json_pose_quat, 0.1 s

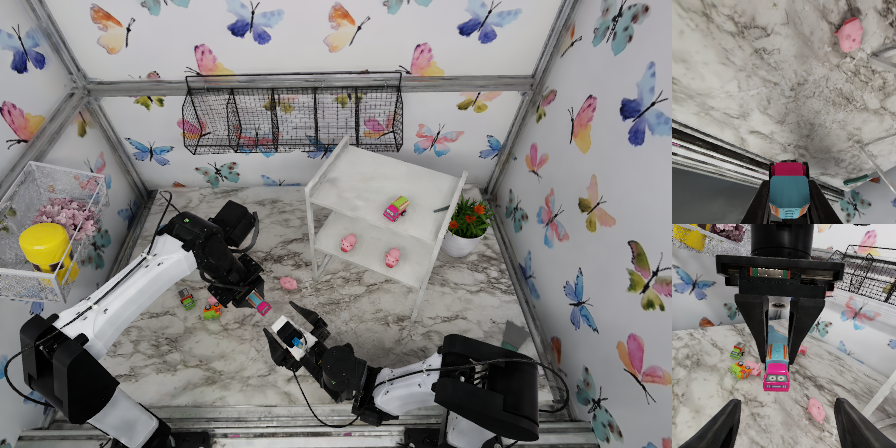R 204 47 192, 73 69 -1, 67 -70 27, 66. L 253 109 191, 0 -28 -96, 71 -68 20, 23. Camera -122 -61 893, 63 -1 -77, -1 -100 0
{"right": {"position": [0.204, 0.047, 0.192], "rotation": [0.170, -0.620, -0.350, -0.681], "gripper": 0.066}, "left": {"position": [0.253, 0.109, 0.191], "rotation": [0.131, 0.914, 0.379, -0.055], "gripper": 0.023}}

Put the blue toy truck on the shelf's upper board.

{"right": {"position": [0.198, 0.052, 0.190], "rotation": [0.178, -0.615, -0.358, -0.679], "gripper": 0.067}, "left": {"position": [0.253, 0.108, 0.203], "rotation": [0.151, 0.916, 0.371, -0.036], "gripper": 0.019}}
